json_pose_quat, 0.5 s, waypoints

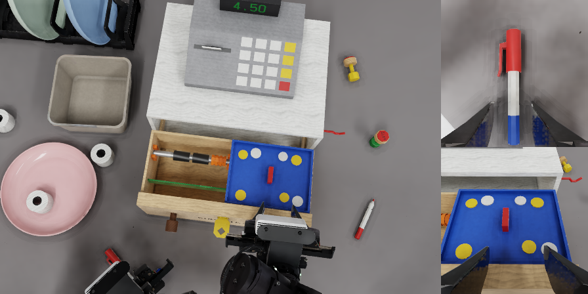R 262 -102 175, 81 -4 -58, -6 -100 -1, 50. L 127 168 15, 34 37 -87, 73 -68 0, 31. Camera 160 5 907, 28 0 -96, 6 -100 2
{"right": {"position": [0.262, -0.102, 0.175], "rotation": [0.010, 0.888, -0.026, 0.459], "gripper": 0.050}, "left": {"position": [0.127, 0.168, 0.015], "rotation": [0.105, -0.886, -0.385, -0.236], "gripper": 0.031}}

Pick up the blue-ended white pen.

{"left": {"position": [0.129, 0.168, 0.016], "rotation": [0.102, -0.887, -0.384, -0.235], "gripper": 0.000}}
